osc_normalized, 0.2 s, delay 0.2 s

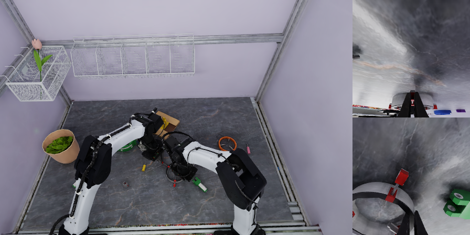R 251 -96 22, 0 0 -100, -62 -78 0, 7. L 330 9 27, -24 -32 -92, 79 -61 1, 7. Camera -106 -60 888, 63 -1 -78, -2 -100 -1

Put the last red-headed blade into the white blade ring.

[0.000, 0.000, 0.000, 0.000, 0.000, 0.000, 1.00, -0.006, -0.011, 0.001, -0.012, 0.001, 0.000, 1.00]
